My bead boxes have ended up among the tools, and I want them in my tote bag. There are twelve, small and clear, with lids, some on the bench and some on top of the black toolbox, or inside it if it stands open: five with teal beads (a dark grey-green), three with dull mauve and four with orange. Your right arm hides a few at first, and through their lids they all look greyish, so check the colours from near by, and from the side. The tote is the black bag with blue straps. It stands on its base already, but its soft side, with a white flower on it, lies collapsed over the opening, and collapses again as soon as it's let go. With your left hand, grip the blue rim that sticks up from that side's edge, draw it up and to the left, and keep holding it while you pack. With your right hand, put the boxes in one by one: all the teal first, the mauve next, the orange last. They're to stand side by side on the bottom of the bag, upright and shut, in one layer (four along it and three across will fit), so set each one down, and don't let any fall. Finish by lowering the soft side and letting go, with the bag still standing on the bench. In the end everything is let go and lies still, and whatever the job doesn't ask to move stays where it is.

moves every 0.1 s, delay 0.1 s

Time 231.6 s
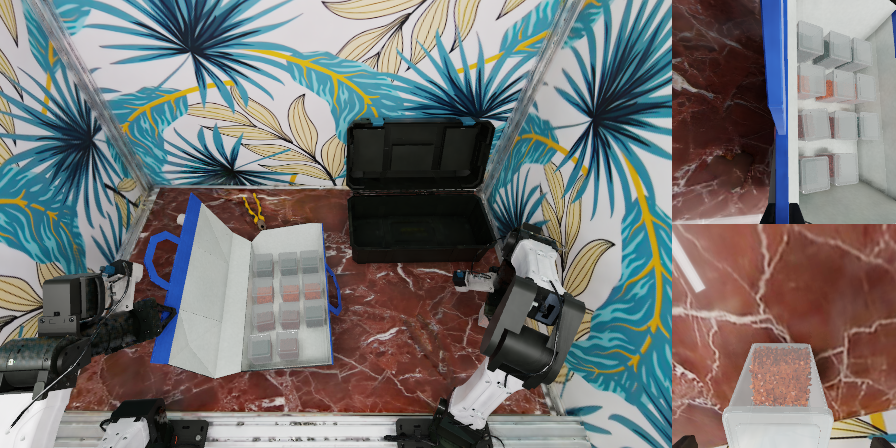C551 R599705345509600496536501593086 L420662323534573560588453507005

R499517498
R499513497499500501492
R498511496499500501492
R498509496499500501484
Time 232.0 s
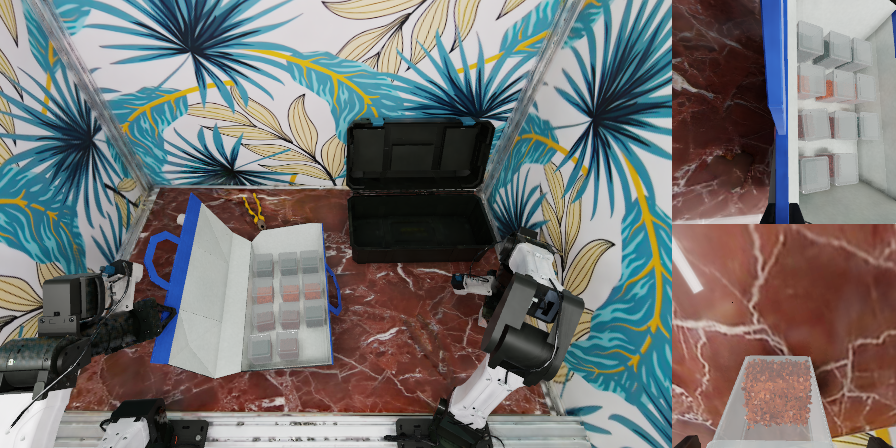C551 R599708346509600496536500593081 L420662323534573560588453507005

R497507496499500501488
R497506496499500501493
R497506496
R497506496
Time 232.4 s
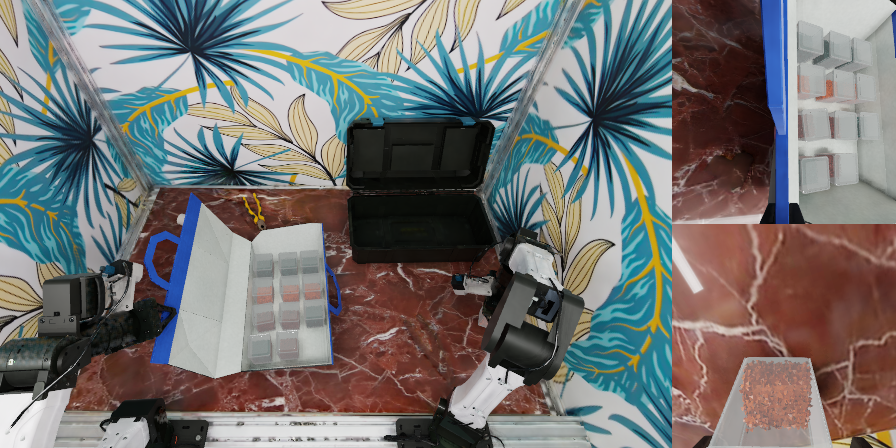C551 R599709345509600496536500593067 L420662323534573560588453507005

R497505496
R498503498500500501474
R499502499500500500474
R500500500500500500486
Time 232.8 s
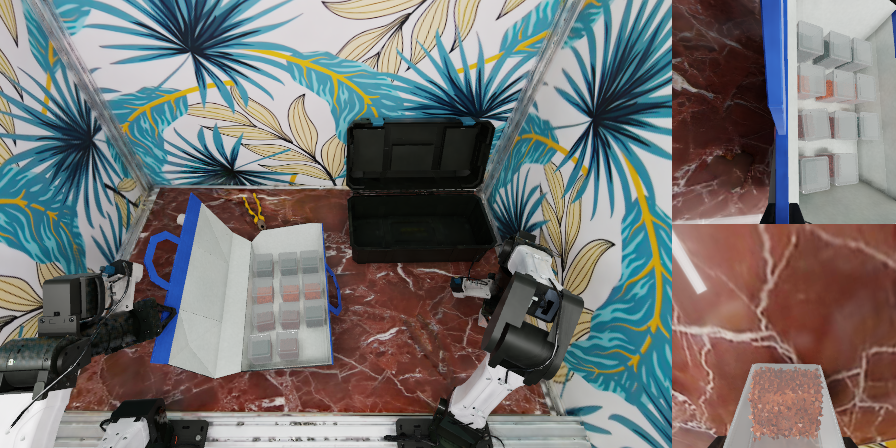C551 R598710344508600495536502593052 L420662323534573560588453507005

R500500500500500500491
R500500500500500500491
R500500500500500500491
R499491500
R499481500
R498458500501497501490
R498436501501494501490
